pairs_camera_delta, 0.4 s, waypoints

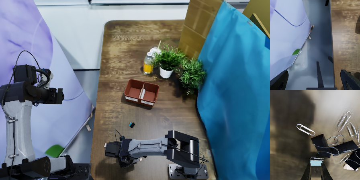R -34 385 881, -1 57 82, 94 -28 20, 18. L -380 32 753, -1 10 99, 100 1 1, 92. Camera 965, 1 -55 -84

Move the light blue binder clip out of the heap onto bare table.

R: position x=-10 y=-18 z=-24 rotation rx=+1.1 ry=-4.6 rz=+3.0 grip=-18 | L: position x=+0 y=+0 z=+0 rotation rx=+0.1 ry=+0.0 rz=+0.0 grip=+1
